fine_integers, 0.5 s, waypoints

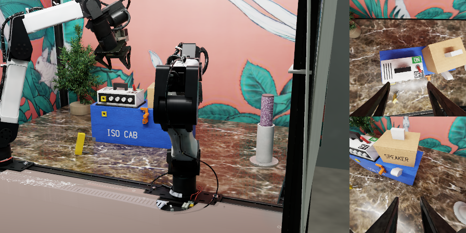R 250 -211 195, 74 34 -58, 42 -91 0, 41. L 337 57 281, 52 -9 -85, -6 -100 7, 74. Camera -973 -642 518, 90 34 -27, 35 -94 0
24991,-21098,19453,-25658,-5670,-13307,4078,33689,5689,28075,29407,-612,8244,7370

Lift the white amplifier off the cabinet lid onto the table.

24991,-21085,19454,-25663,-5698,-13308,3962,35259,6355,24597,30626,991,7662,7518
